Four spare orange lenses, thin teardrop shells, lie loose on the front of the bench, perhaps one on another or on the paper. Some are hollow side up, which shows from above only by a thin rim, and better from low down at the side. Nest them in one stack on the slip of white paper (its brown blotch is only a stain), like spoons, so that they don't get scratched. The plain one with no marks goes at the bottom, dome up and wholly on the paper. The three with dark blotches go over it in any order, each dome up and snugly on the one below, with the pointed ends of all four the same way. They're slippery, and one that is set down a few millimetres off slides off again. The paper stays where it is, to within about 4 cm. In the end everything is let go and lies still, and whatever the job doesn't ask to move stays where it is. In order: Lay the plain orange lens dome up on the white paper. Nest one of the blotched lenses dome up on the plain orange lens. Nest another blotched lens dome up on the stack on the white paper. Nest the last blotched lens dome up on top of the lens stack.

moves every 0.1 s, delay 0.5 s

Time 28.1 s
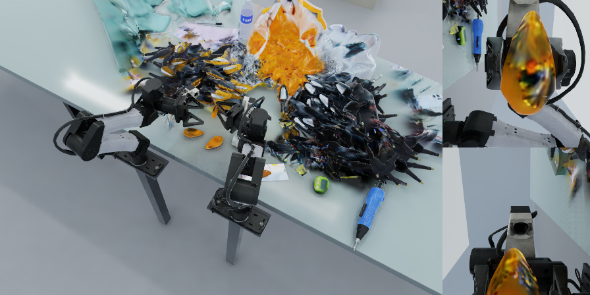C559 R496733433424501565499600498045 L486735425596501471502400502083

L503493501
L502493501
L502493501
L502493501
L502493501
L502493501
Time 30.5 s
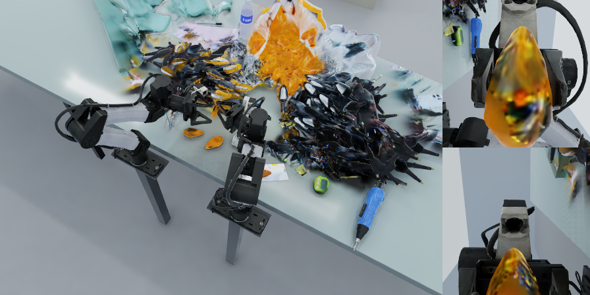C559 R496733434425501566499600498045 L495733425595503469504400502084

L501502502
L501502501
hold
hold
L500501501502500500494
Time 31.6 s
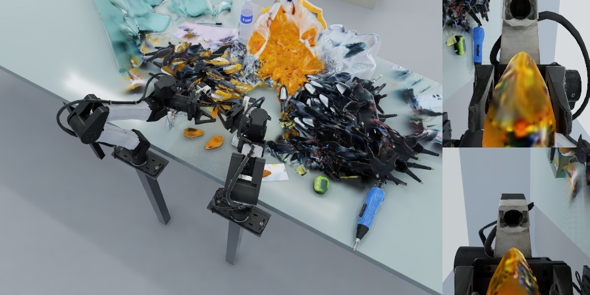C559 R496733434425501566499600498045 L498733426596504472504400501078

L500501500501500500488
L500501500501500500488
L500501500500500500491
L500502500500500500493
L500502500500500500494
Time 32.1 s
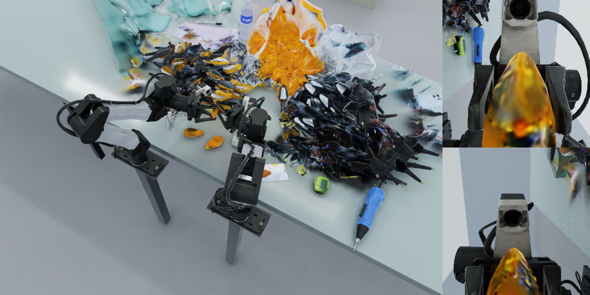C559 R496733434425501566499600498045 L498733426596504472504400501055

L500502500500500500494
L500502500500500500504
L500502500
L500502500
hold
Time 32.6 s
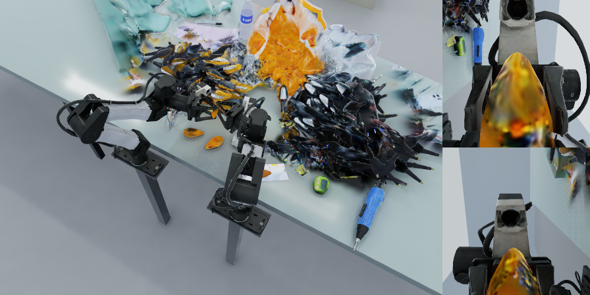C559 R496733434426501567499600498045 L498733426596504472504400500048

hold
L500502500
L500502500
L499502500
R499500500500500500521 L499502499
R499500500500500500521 L499502499
R499500500500500500512 L499502499
L499502499
L499502499
L499502499
R507500494 L493502501
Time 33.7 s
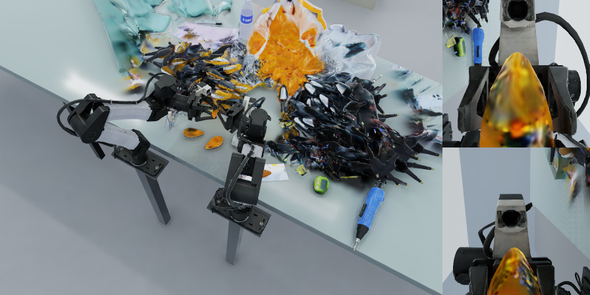C559 R496733434426501567499600498065 L498733427596504472504400500048

R514500487 L486502503
R528503476495506501500 L486509496501500503500
R539508467491513502500 L489519487501500506500
R548509458487522502500 L501525479505501511500
R553510455485528502500 L511528477508501515500
R553509457485532500500 L518523481513501516500
R552503462486533496500 L522510489519500513500
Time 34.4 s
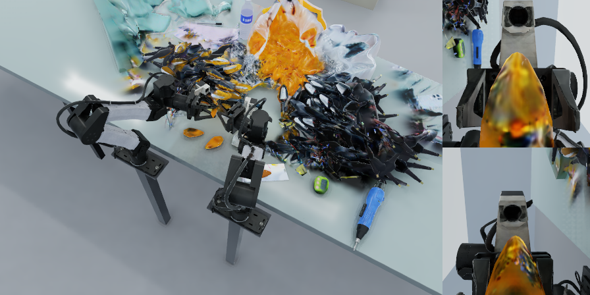C559 R500733431427502569498600496065 L496732427596504473504400500048

R550496466486533493500 L523509492521502514500
R552496468485533490500 L521511493522503515500
R552500469481532491500 L521511494524506516500
R552504468477532494500 L520510494525509516500
R552508466474532498500 L520510494526513516500
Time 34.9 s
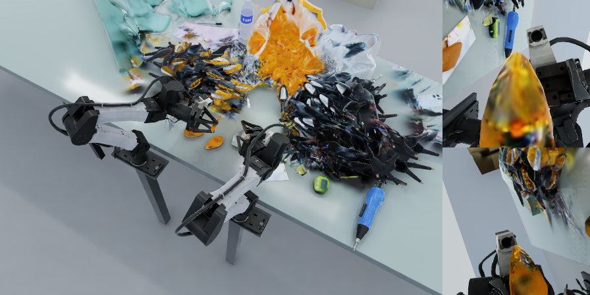C559 R521743411461524589474590464065 L499744415590528467528404494048

R552512463471534503500 L519510493527516516500
R551513461470534507500 L519510493527519516500
R550514458469536512500 L520510493527522516500
R550515455469538515500 L520511492527525517500
R551516452469538517500 L520513491527527517500
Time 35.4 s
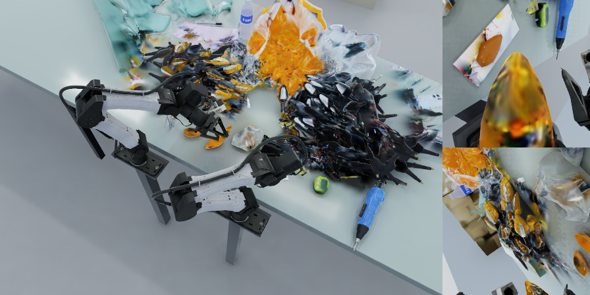C559 R539745398503550587455578457065 L506751408572561467551421466048

R552516449470538518500 L521514491527530516500
R552515447470537518500 L522515491526532516500
R550514447472534518500 L524518491525535517500
R549512447474531517500 L525520491524536517500
R545510450477526515500 L525522493520532514500
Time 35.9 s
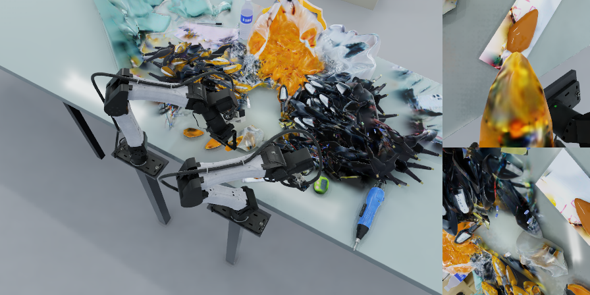C559 R558751385523580556428552454065 L513756401538588472554454429048

R541508454481522513500 L524523494517528512500
R535506459485517510500 L520522499511518507500
R531506464487515509500 L517522502507510502500
R525504470490511507500 L510518505504504501500
R522503474492509505500 L508515505
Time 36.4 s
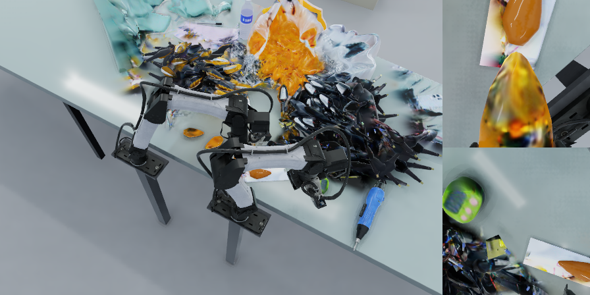C559 R577758368512598518405516474065 L522764393502599490522490403048

R514501480494507503500 L506511504
R508499486496506501500 L503508504
R504499490497505501500 L502504503
R503499491498505501500 L502503503
R503499491498504501500 L501504503
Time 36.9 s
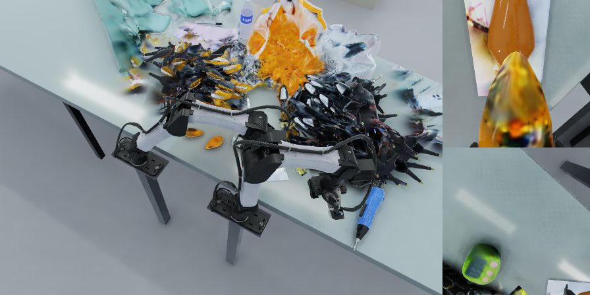C559 R589762357501600503401502486065 L528772392495600499506499400048

R503499491498504501500 L501505503
R503498491498504501500 L500505503
R503499491498504501500 L500505503
R503499491498504501500 L500504503
R503498492498504501500 L500504503
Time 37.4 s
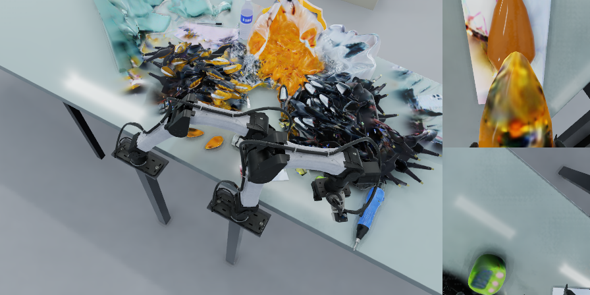C559 R590762356501600501401501487065 L528773392496600499505499400048

R503499492498504501500 L500505503
R504499492498504501500 L500504503
R503499492498504501500 L500505503
R503498492498504501500 L500505503
R503499492498504501500 L500505503
R504499492498504501500 L500505503
R504499492498504501500 L500505503
R504498492498504501500 L500504503
R504499492498504501500 L500502503
R503499492498504501500
R503499492498504501500
R503499492498504501500
R503499492498504501500
R503499492499504501500
R503500493499503501500
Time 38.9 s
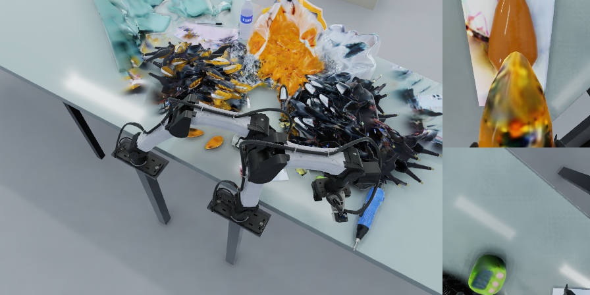C559 R590762356501600501401501487065 L528774393495600500505500400048

R502500496
R501500497
R501500498
R501500498
R501500498 L504505500
R501500498 L508509501500499498500
R501500498 L513516502500500496500
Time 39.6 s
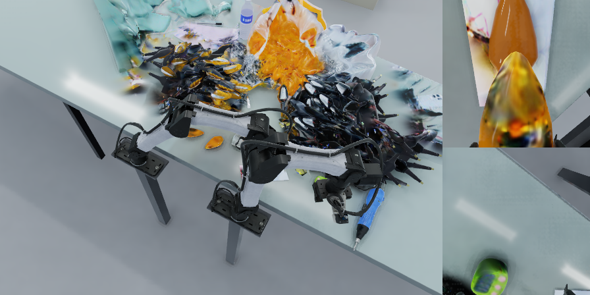C559 R591762354500600500401501489065 L528774393495600500505500400048

R501500498 L515521503500500495500
R501500498 L509526505501499498500
L502531506501499501500
L499529506
L497525506
L496520507
L495518507
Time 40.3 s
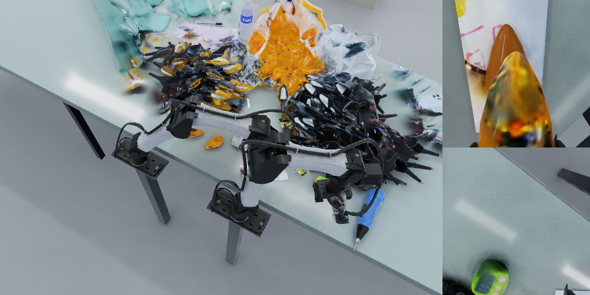C559 R591762354500600500400500490065 L536778392504600499505499400048

L494514506
L494512506
L494510505
L494510505
L494509505
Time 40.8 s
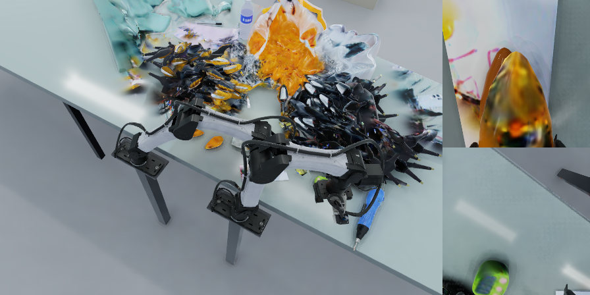C559 R591762354500600500400500490065 L538784392505600500506499400048

L494508505
L494508505
L494508505
L495507504
L497504503
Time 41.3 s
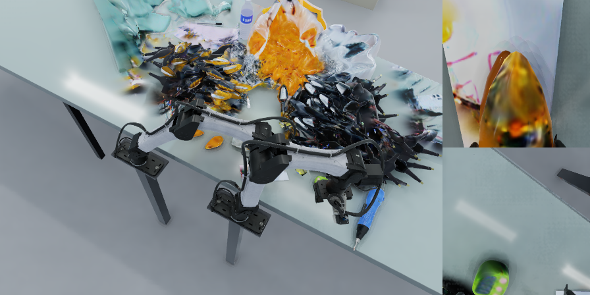C559 R591762354500600500400500490065 L538785392504600500506500400048

L498502501
hold
hold
hold
hold
L500502500
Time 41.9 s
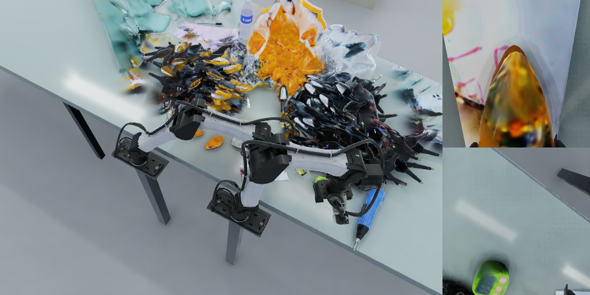C559 R591762354500600500400500490065 L537787394502600500507500400048

L500505501
L500504501
hold
hold
hold
L500500500500500500531
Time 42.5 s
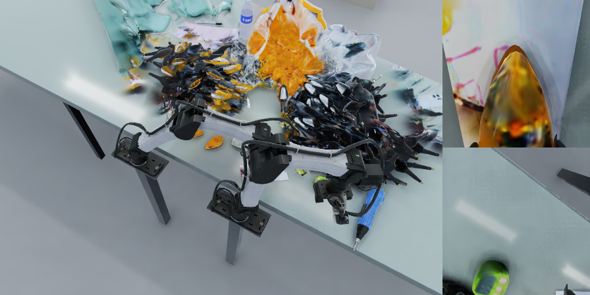C559 R591762354500600500400500490065 L537789394502600500507500400048

L500500500500500500531
L500500500500500500516
hold
hold
hold
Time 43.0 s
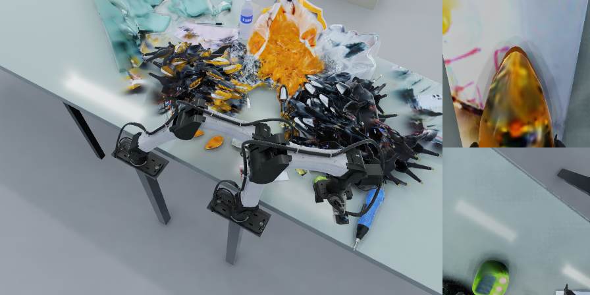C559 R591762354500600500400500490065 L536789394502600500507500400061

L501495500
L503490500
L504479500
L508468499
L506457501500500496494
L502452503499500496494
L481456516498501495488
L466457527497501491488
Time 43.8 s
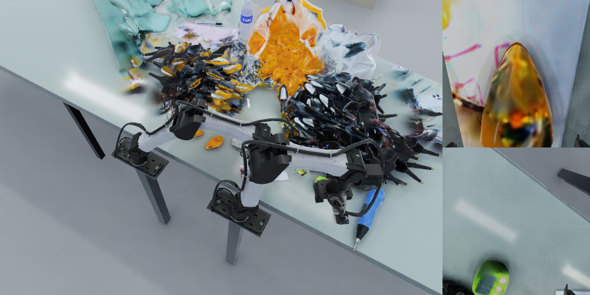C559 R591762354500600500400500490065 L535788394500600500507500400078

L448462536496501490492
L442468538496501489500
L439478537496503490500
L437485535496504491500
L438488535497505490500
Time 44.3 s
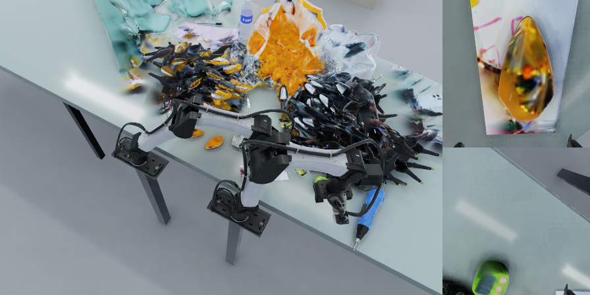C559 R591762354500600500400500490065 L529778399499600501507501400062

L439487534499505488500
L442488532500506488500
L444489531501506488500
L450491529502507490500
L455493526502508491500
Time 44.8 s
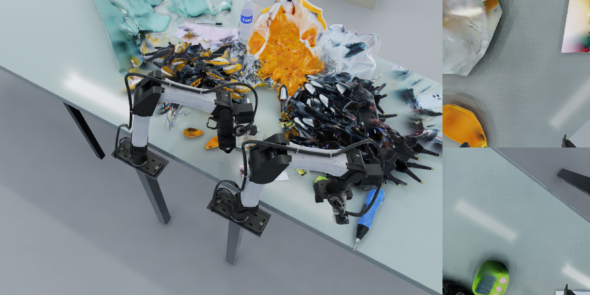C559 R591762354500600500400500490065 L503771418510599498510497401060

L462496522502508492500
L466500519502508493500
L479508513501509494500
L491515508500508495500
L503516501499507496500
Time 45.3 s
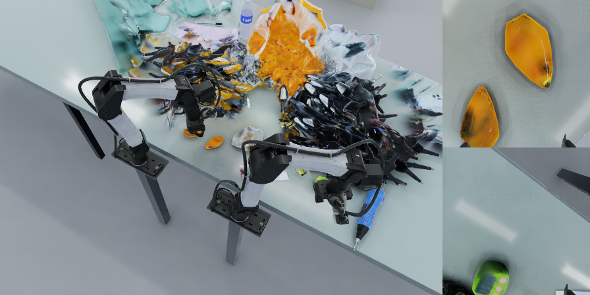C559 R591762354500600500400500490065 L478769435522598502511499401060

L508516496498506497500
L507510495498504497500
L505503493498503498500
L504498493498502498500
L505497494498502497500
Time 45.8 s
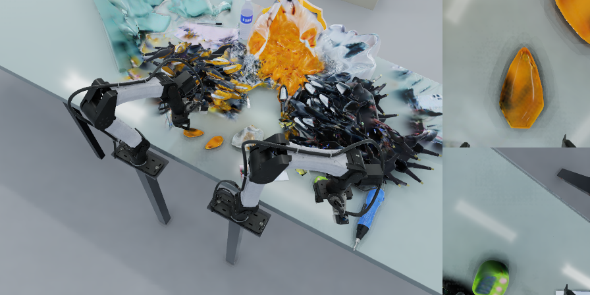C559 R591762354500600500400500490065 L468774443526597504507502400060

L505497495498502497500
L505497495498502497500
L505497495498502497500
L505497494498502497500
L505497494498502497500
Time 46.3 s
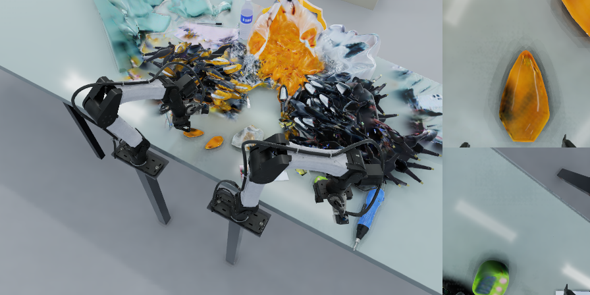C559 R591762354500600500400500490065 L468777443526597503506502400060

L505497494498502497500
L505497495498502497500
L505497495498502497500
L504497496
L504498496
L503498496
L503498496
L503498497
L503498497
L503498497
L503498497
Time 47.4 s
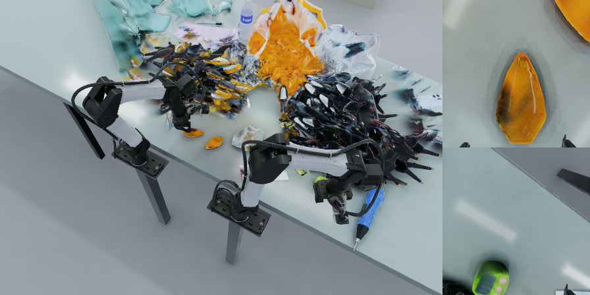C559 R591762354500600500400500490065 L469777442527596502505501400060

L503498497
L503498497
L502498498
L501498499
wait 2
L504505500
L507512500
L509522498
